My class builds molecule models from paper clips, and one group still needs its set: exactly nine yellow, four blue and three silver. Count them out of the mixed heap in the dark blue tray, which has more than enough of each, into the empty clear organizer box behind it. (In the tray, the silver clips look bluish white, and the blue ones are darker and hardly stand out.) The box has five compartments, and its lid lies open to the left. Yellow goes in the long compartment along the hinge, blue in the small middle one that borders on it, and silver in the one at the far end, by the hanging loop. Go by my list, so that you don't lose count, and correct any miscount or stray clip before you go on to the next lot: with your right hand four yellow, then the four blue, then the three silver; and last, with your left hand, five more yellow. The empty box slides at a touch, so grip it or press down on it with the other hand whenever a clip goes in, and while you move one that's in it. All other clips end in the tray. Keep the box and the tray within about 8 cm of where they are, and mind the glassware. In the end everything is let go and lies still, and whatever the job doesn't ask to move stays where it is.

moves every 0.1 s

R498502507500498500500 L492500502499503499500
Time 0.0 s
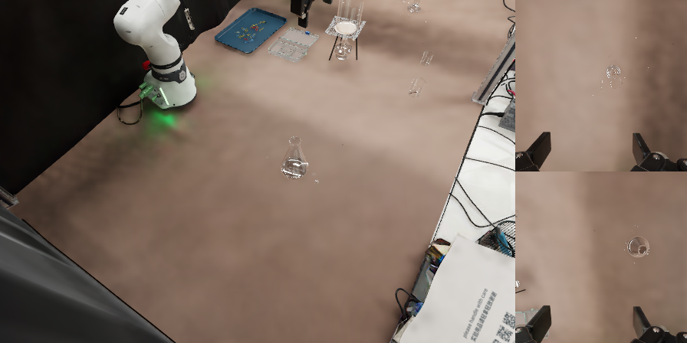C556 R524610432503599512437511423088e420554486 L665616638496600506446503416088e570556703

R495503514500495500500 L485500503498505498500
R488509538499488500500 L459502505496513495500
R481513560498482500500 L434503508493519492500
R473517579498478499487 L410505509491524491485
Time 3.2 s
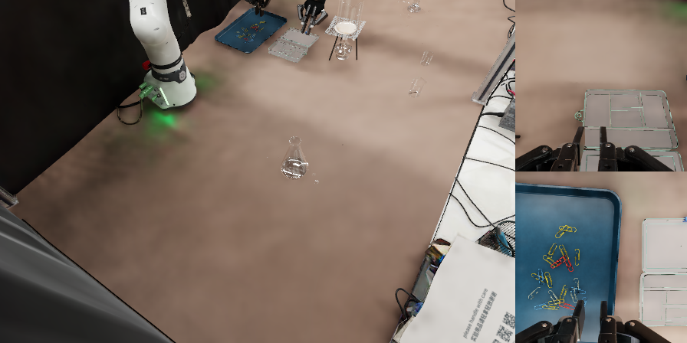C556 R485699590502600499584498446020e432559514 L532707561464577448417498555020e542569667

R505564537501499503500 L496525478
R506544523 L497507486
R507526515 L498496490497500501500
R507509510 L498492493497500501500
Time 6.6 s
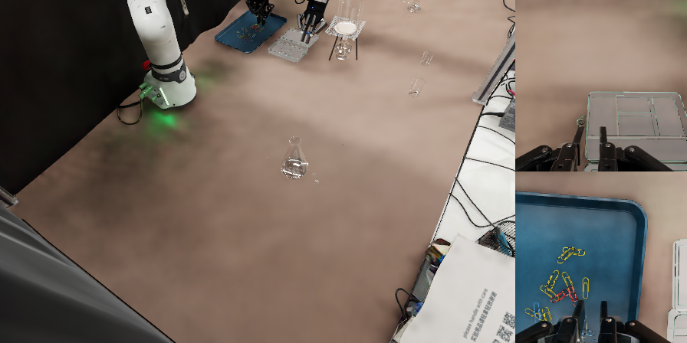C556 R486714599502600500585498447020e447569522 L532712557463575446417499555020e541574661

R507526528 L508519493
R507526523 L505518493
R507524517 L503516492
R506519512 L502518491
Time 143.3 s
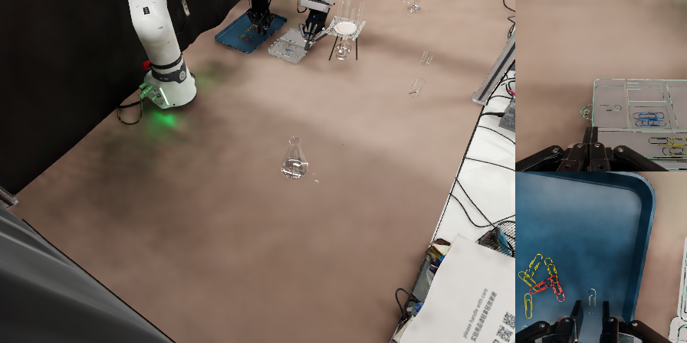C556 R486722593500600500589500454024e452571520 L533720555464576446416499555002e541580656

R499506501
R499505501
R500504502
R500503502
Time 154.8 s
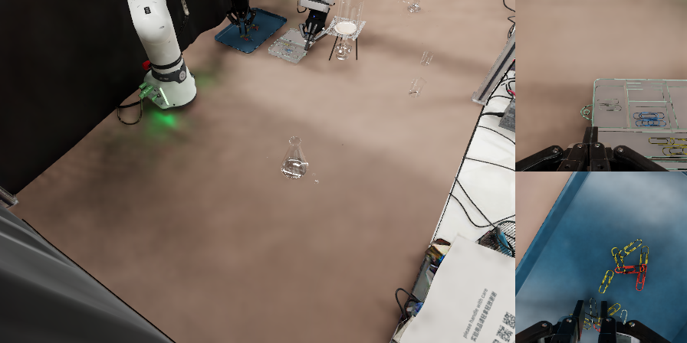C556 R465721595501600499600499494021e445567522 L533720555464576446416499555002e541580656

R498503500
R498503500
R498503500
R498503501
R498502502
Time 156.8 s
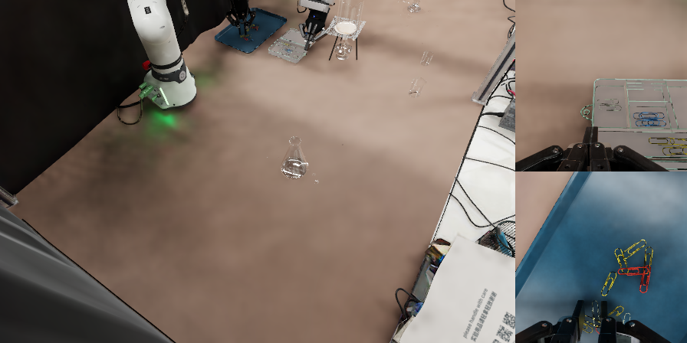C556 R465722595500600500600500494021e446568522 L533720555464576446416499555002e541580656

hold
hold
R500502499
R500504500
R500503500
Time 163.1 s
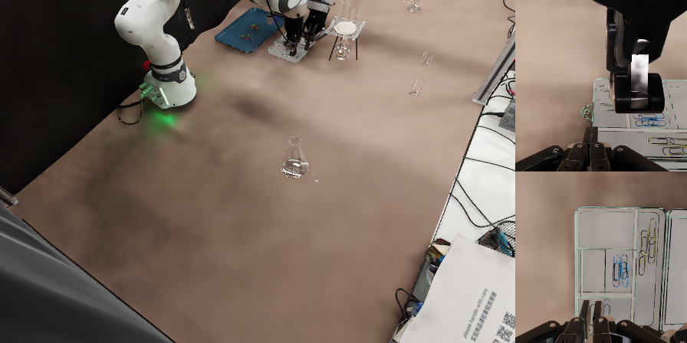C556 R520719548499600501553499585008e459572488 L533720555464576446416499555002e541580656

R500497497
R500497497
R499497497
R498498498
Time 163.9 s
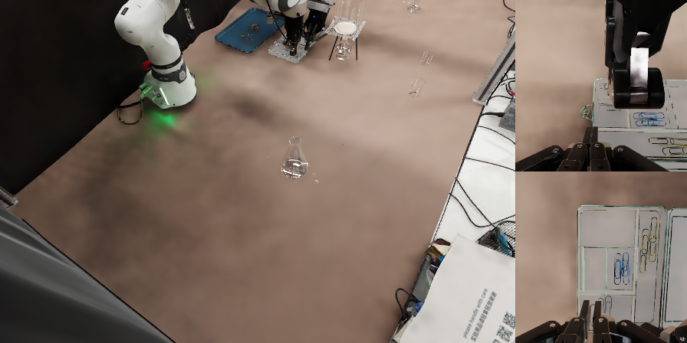C556 R520719547500600500553500585008e458571489 L533720555464576446416499555002e541580656

hold
hold
hold
hold
R500499501500501500517
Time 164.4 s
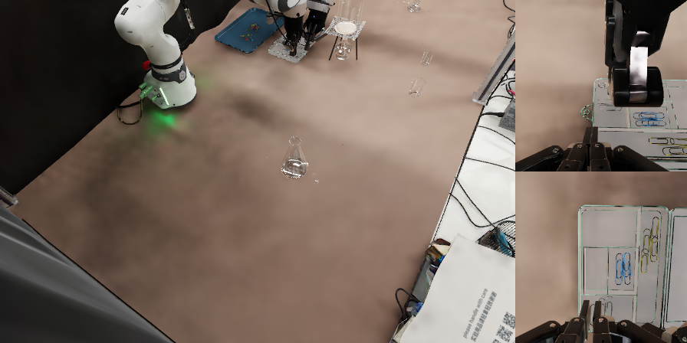C556 R520719547500600500553500585008e458571489 L533720555464576446416499555002e541580656

R500499501500501500517
R500499501500501500516
R500500501500501500505
hold
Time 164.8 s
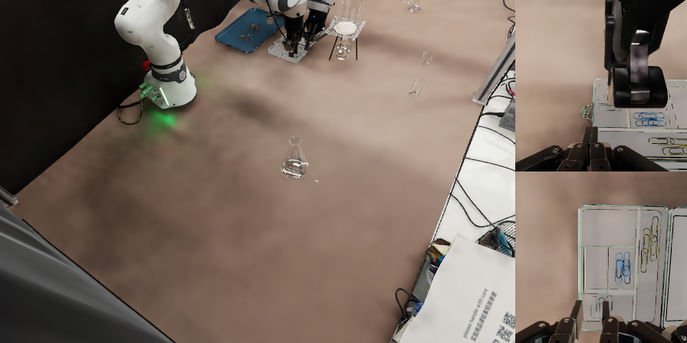C556 R520719547500600500553500585024e458571489 L533720555464576446416499555002e541580656

hold
R499496501501501501506 L500499500500500500518
R499492501501501501506 L500499500500500500518
R499488501501501501496 L500499500500500500517
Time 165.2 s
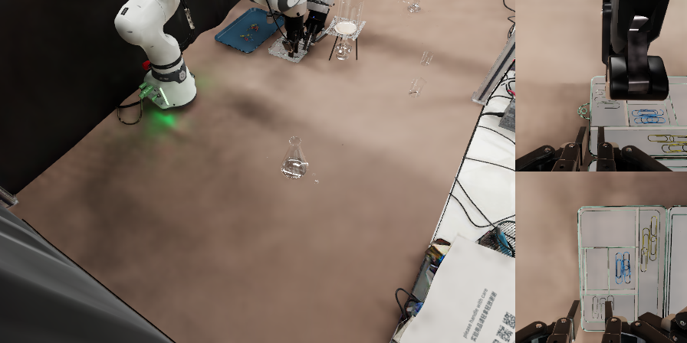C556 R520718547500600500554499584030e458571489 L533721556464577447416499555018e541580656

R499484501500500500491 L500493497
R499486499505499497490 L500491497
R498490498509498494500 L500489497
R500493497518498489500 L500484497
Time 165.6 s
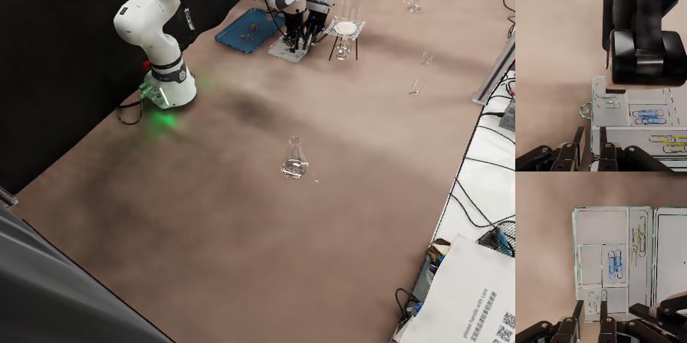C556 R521714549505600506554492584020e455569488 L533721556464577447416499554020e541580655

R501496495524499485500 L500480497
R502497493529508485500 L498479498
R502497493531516486500 L497479499
R504498495535528492500 L494476501
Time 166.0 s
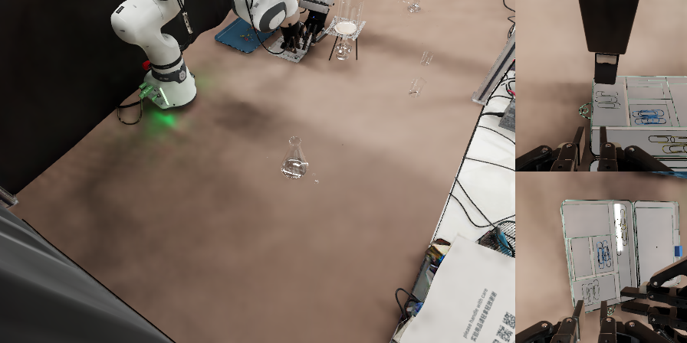C556 R523712545523592531559461571020e453569480 L533721556465577447416499554020e541580656

R505500501540536499500 L491474502
R506503505540542509500 L488469504497502500500
R509506507538544516500 L487463506497502500500
R512505508533545522500 L471456517493510495500
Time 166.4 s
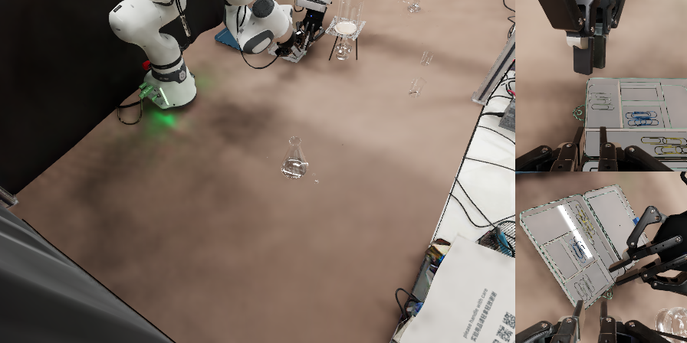C556 R523713542534581548583450526020e457576468 L530719557465578448417500555020e539579657

R514502510530545525500 L456451528489517490500
R513501511527544527500 L438452539485527483500
R513500510526544528500 L428455545482533479500
R511501510524541526500 L424462547486537475500
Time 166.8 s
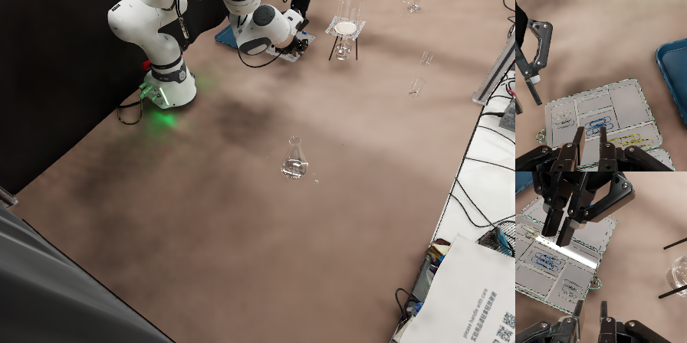C556 R525715541535579550593474475020e459581461 L512713567465579449436520574020e533573665

R509502510523537524500 L426468545491538472500
R507501510518527517500 L428475540497540470500e469486535
R507500510514519511500 L443479528500534475500e475489530
R507498510510511506500 L455483521501528480500e479489529
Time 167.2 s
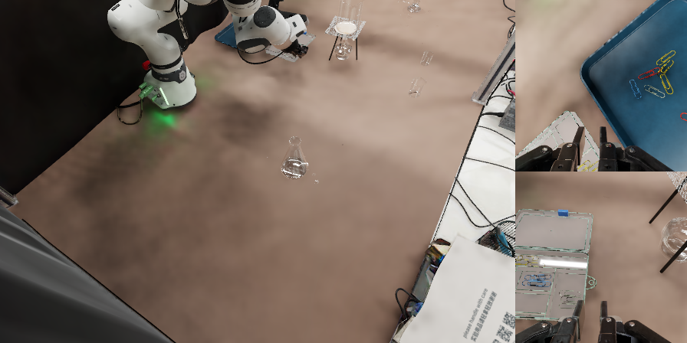C556 R524716541535579550586495449020e460583460 L491710578471587459473534590020e522571672

R508497510508507503500 L467486518501522485500e484489528
R508496510507504501500 L463489521503524485500e478491531
R508496510507503500500 L466490523504522486500
R509496510507503500500 L453495530508528482500
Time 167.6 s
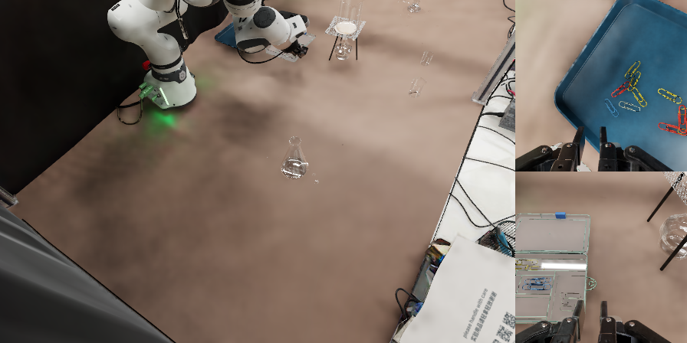C556 R525716542535579551585497447020e460584459 L479710582478592469502532595020e514571678

R508497509506503500500 L445502532512535479500
R507498506504502500500 L438510531514540477500
R504500504 L446517519515537479500
R502500502 L457523507515533481500e467534485
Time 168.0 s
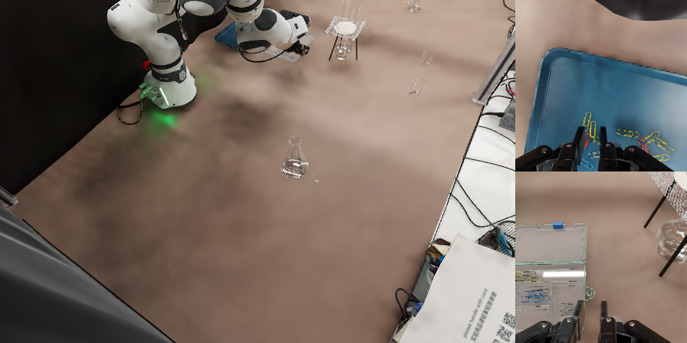C556 R526715544536576554583500444020e461587456 L460714596490599491544513589020e504574684

L477521495511523486500e477531479
L491515488508515491500
L499506487505508495500
R499500498 L503496489504505498500
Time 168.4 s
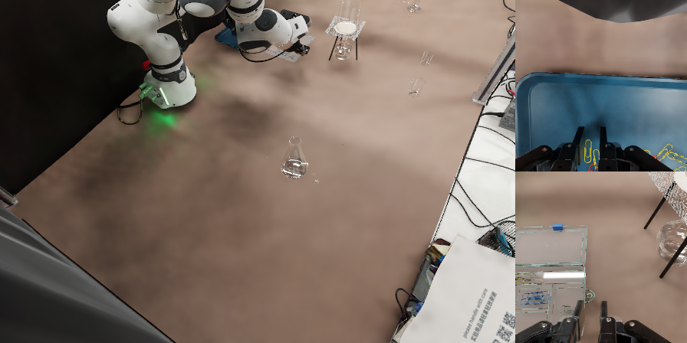C556 R527715544536576554583501444020e461588456 L456721595499600499557501582020e498581680

R498500498 L502490491502504499500
R498500498 L501487494502503500500
R498500498 L500487495502503500500
R498500498 L501487496502503500500
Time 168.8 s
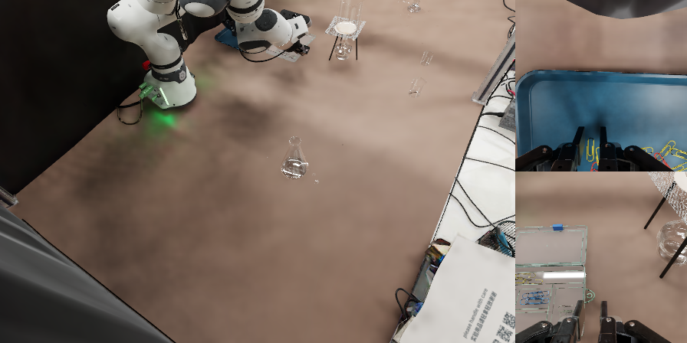C556 R527715544536576554583501444020e461588456 L456721594500600500558500581020e498582679

R498500498 L501488496
R498500498 L502491497
R498500498 L502493500
R498500499 L501495503
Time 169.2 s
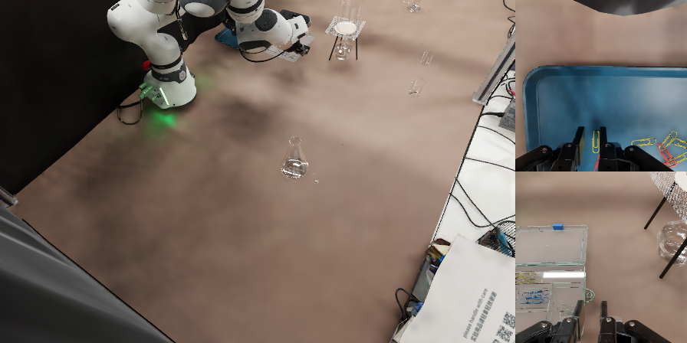C556 R527715544536576554583500445020e461588456 L456719592500600501560499580020e499582678

R498500499 L500497504
R498500499 L500498504
L501499504
L501500504
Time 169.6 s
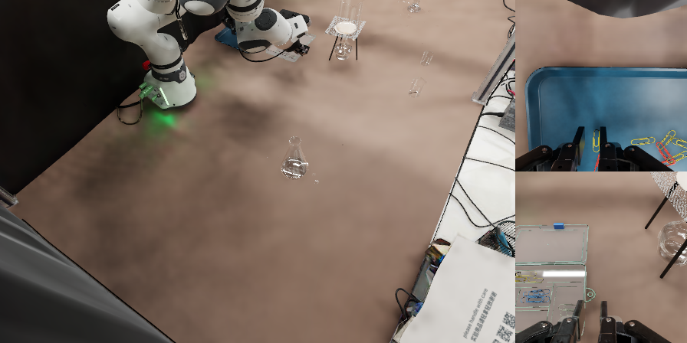C556 R526715544536576554584499445020e461587456 L456718593500600501560499580020e499581678

L501501503
L501501503
hold
hold
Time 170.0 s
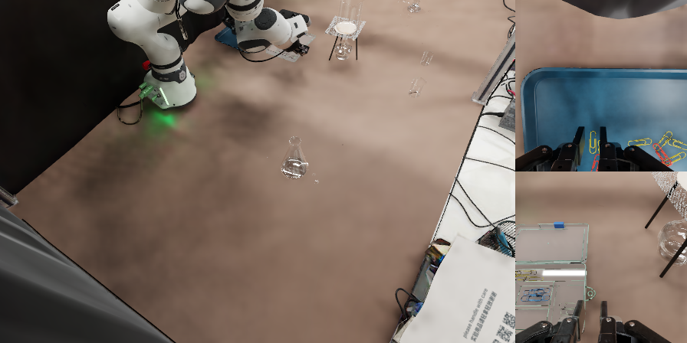C556 R526715544536577553584499445020e461587457 L456719594500600502560498580020e499581678

hold
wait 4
L500500498
hold
hold
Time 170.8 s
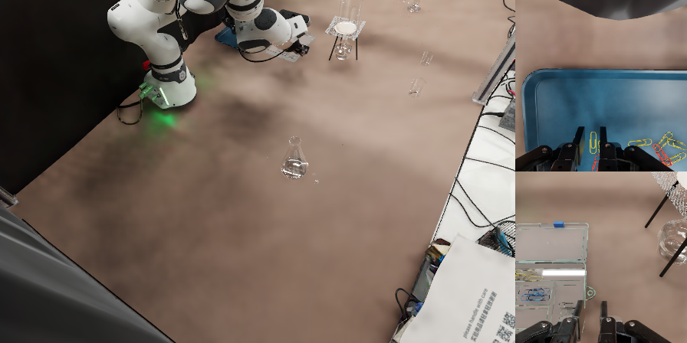C556 R526715544536577553584499445020e461587457 L456718594500600502560499580020e499581679

hold
hold
R498502504
R494504507501498500500 L500501499
R493506508 L500502499
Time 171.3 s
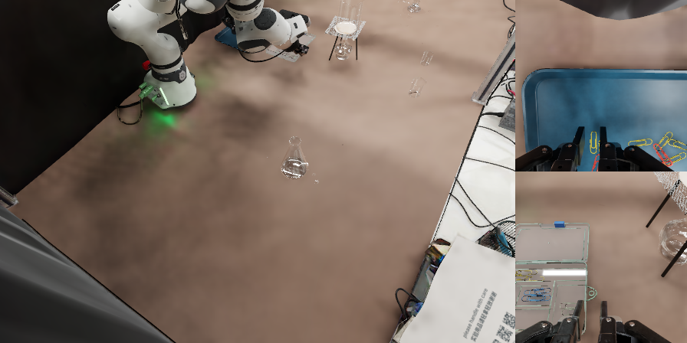C556 R525716545535577553584499445020e461587457 L456718594500600501560499580020e499581679

R492507508 L499503499
R494510506 L499504499
R496512505 L499505499
R498513505 L499505499
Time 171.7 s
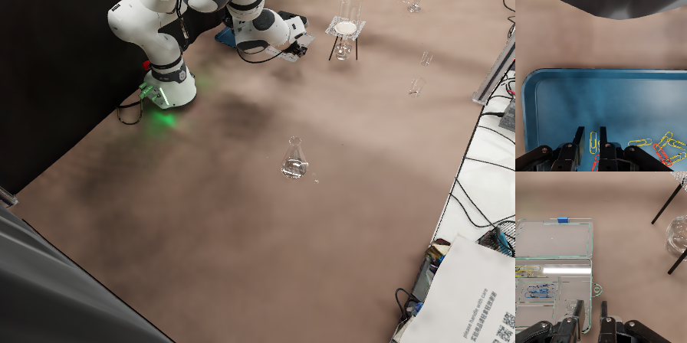C556 R524718545535578553584499446020e463587459 L456719594500600501560499580020e499581679

R499513505 L499505499
R500512506 L499505499
R501511506503499500500 L498505499
R502509507503498499500 L498505499
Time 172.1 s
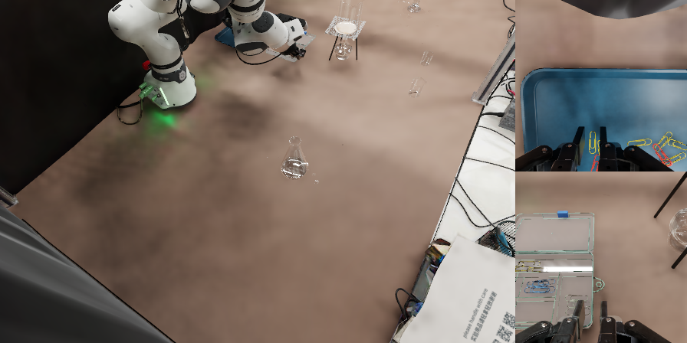C556 R523720545535578552584499445020e464588459 L456719594500600501560499580020e499581679

R504507507503498499500 L498504498
R504506507502498499500 L498504498
R504505507502498499500 L498504498
R504505506502498499500 L498503498
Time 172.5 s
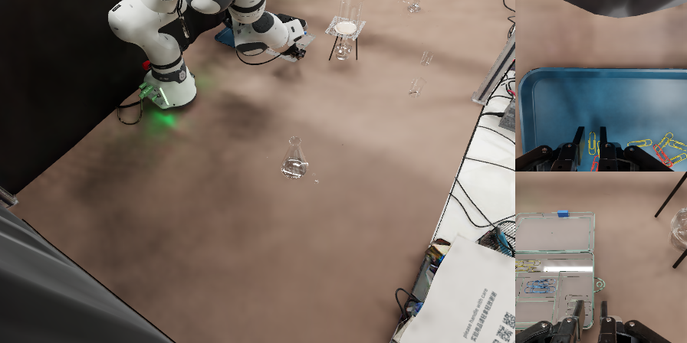C556 R523720545534578552584499445020e464589459 L457720594500600501560499580020e499581678

R504505506502498499500 L497502498
R503505505502498499500 L497500498
R502505504 L497499498
R501503503 L498499499
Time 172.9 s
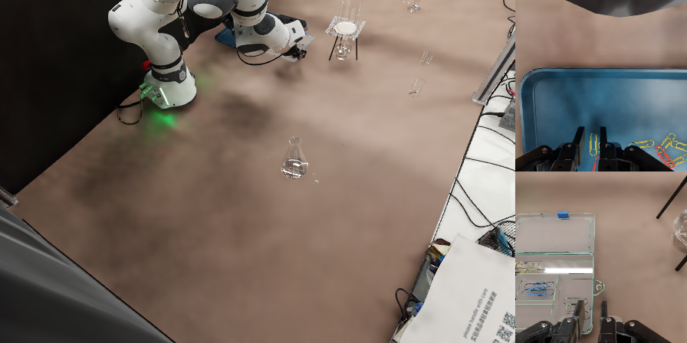C556 R524722546534577554584500446020e465591458 L456720593500600501560499580020e498582678

hold
hold
R500497499
R499497498
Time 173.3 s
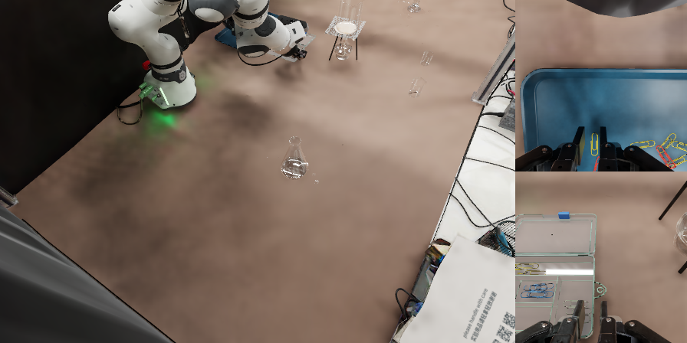C556 R524722547534577555585500447020e466593458 L456720593500600501560499580020e498582678

R499498498
R499498497
R499498497
R499498497
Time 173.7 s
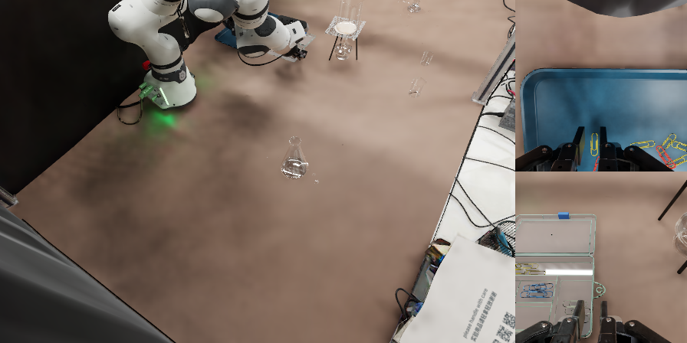C556 R524722547534576555585500447020e466593457 L456720593500600501560499580020e498582678

R498499498
R498499499
R497499500
R497499500
R497499500500500500480 L500502500
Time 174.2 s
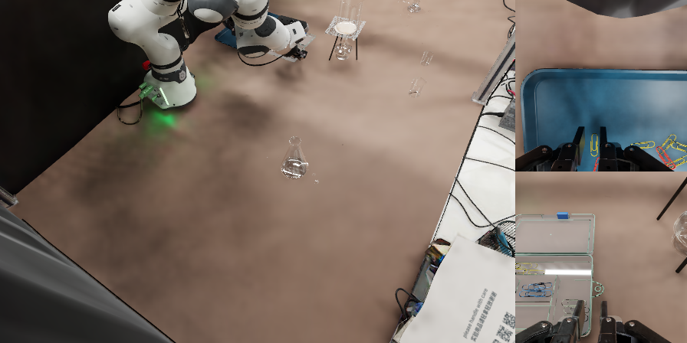C556 R524722546534576555585500447020e466593457 L456720593500600501560499580020e498582678

R497499500500500500480 L500505500
R498499500500500500480 L500506500
R499499499500500500495 L500507499
L500506499
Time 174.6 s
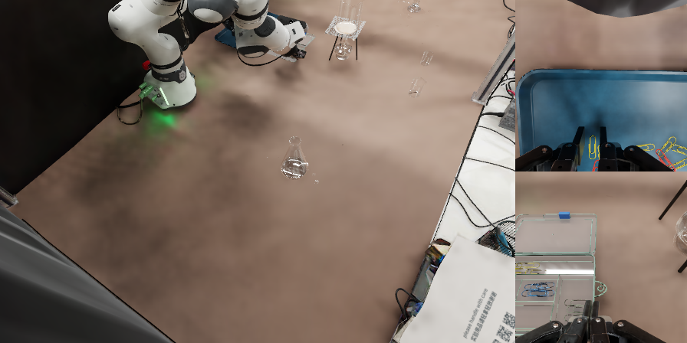C556 R524722547534576555585500447003e466593457 L456721594500600502559499581020e498583678

L500505498
L500503498
L499502498
L499501497
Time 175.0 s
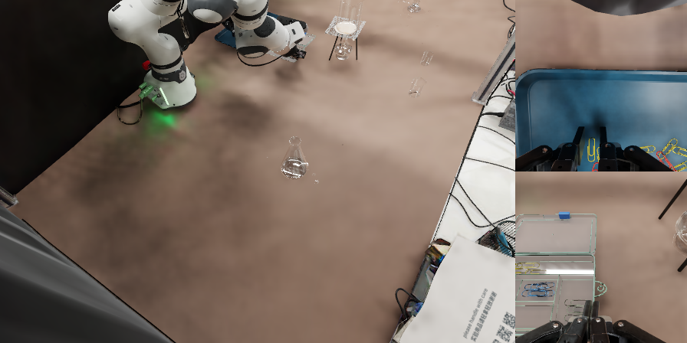C556 R524722546534576555585500447003e466593457 L456722594500600502559498581020e498583678

L499500498
L499500498
L500500498
L500500498
hold
L500501498
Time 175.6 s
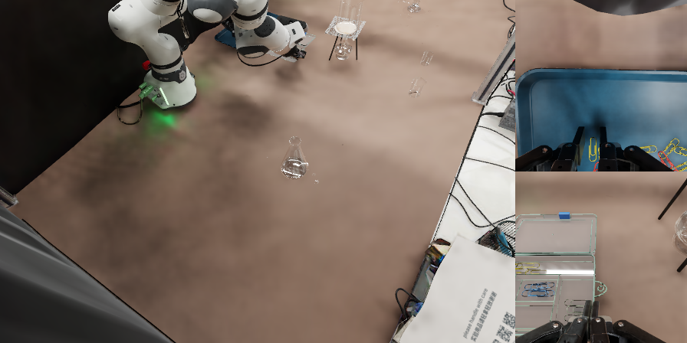C556 R524722546534576555585500447003e466593457 L456722593500600502559499581020e498583677

L500502499
L500503500
L500502500
hold
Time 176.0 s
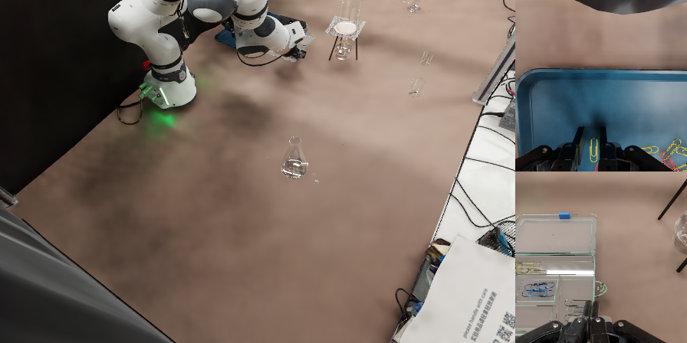C556 R524722546534576555585500447003e465592457 L456723593500600501560499580020e498583677

hold
L500501500
L500502500
L500502500
L500502500
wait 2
L500502500
L500503500
L500503500
L500503500
L500503500
L500503500
L500503500
L500503500
L500503500
L500503500
L500503500
L500503500
L500503500
L500503500
L500503500
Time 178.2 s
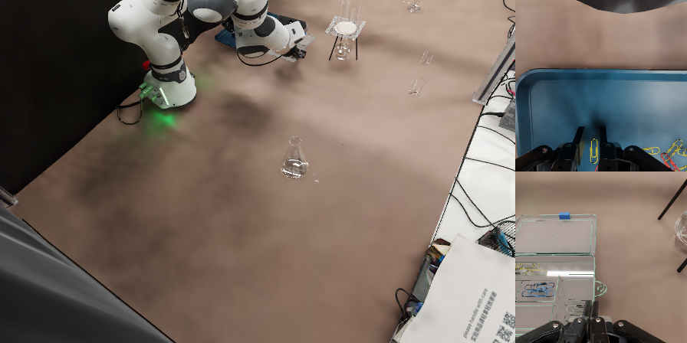C556 R524722546534576555585500447003e465592457 L456723593500600501560499580020e498584677

L500502500500500500487
L500502500500500500487
L501502501500500500489
L502502502
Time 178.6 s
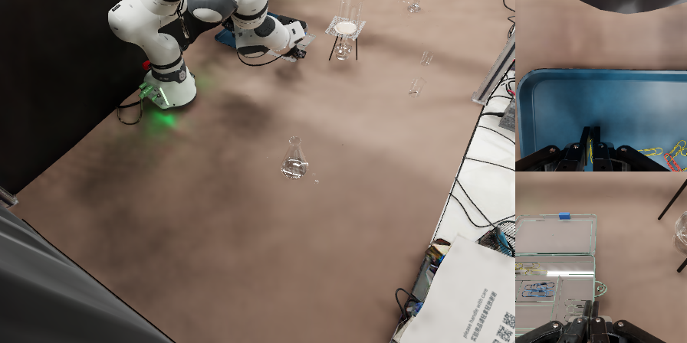C556 R524722546534576555585500447003e465592457 L455723593499600501560500580007e498584677

L502502502
L502502502
L502499502
L502496502
L502490502
L503484502
L506479501
L510474499
L531466490501499499500
L550460482
L568458476501498500500
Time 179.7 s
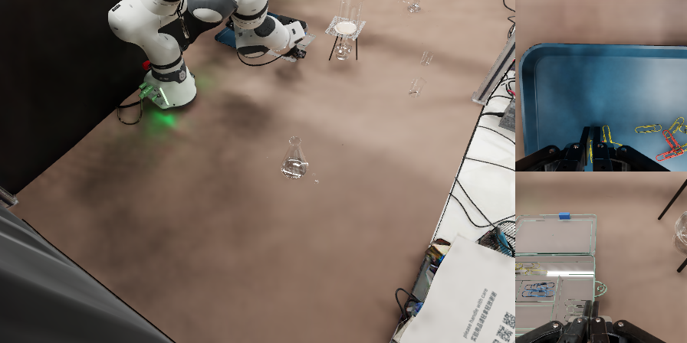C556 R524722546534576555585500447003e465592457 L463720587500600500559500581007e500583676

L580460475e547467493
L585465477502497501500e549469491
L585469479502498501500
L581474479502498501500
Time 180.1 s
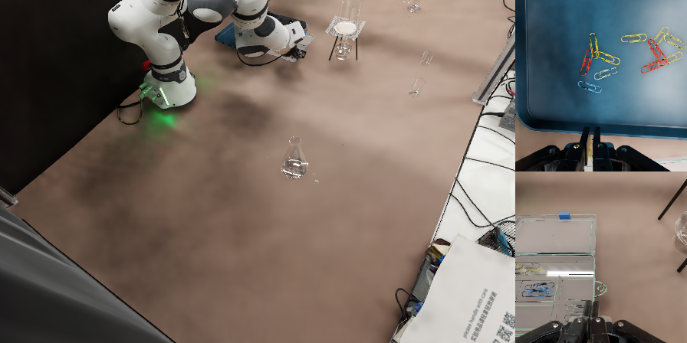C556 R524722546534576555585500447003e465592457 L489716576499600500556500583007e510579670

L578478480
L574483480501499500500
L572486480
L560491482501499500500e531495487
